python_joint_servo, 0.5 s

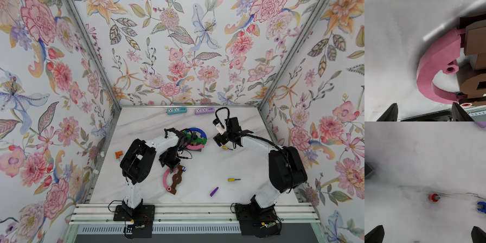R joints 17 97 61 -17 0 -24, 414 -181 91, 58 17 -79, 57 -79 25, 91. L joints -36 112 78 -79 0 1, 212 148 53, -30 22 -93, -61 -80 1, 56. Camera -128 70 892, 63 -1 -77, -1 -100 0
right.servo_j([0.289, 1.685, 1.066, -0.295, 0.003, -0.412])
right.gripper.move(0.091)
left.servo_j([-0.635, 1.951, 1.366, -1.375, 0.009, 0.023])
left.gripper.move(0.056)

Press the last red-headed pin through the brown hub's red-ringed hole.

right.servo_j([0.230, 1.747, 1.016, -0.051, -0.076, -0.133])
